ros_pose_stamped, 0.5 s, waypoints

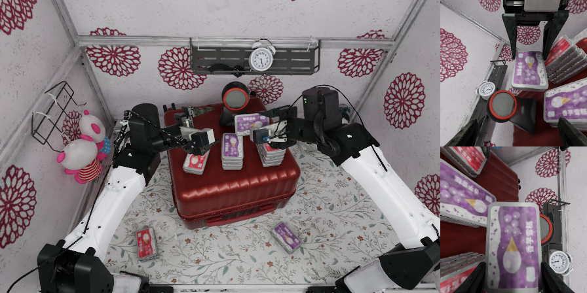R 374 -55 378, 62 63 -47, 54 9 83, 60. L 357 88 392, 47 -88 -9, -52 -20 -83, 86. Camera -121 77 879, 64 -2 -77, -1 -100 1
right_pose: {position: {x: 0.3736, y: -0.0549, z: 0.3785}, orientation: {x: 0.451, y: 0.730, z: 0.500, w: 0.116}}
right_gripper: {position: 0.0596}
left_pose: {position: {x: 0.3569, y: 0.0882, z: 0.3918}, orientation: {x: 0.376, y: -0.634, z: 0.675, w: 0.033}}
left_gripper: {position: 0.0862}

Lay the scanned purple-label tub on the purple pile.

right_pose: {position: {x: 0.2336, y: -0.1342, z: 0.3323}, orientation: {x: 0.681, y: 0.569, z: 0.461, w: 0.002}}
right_gripper: {position: 0.0485}
left_pose: {position: {x: 0.3330, y: 0.1399, z: 0.3407}, orientation: {x: 0.731, y: -0.457, z: 0.505, w: 0.043}}
left_gripper: {position: 0.0882}
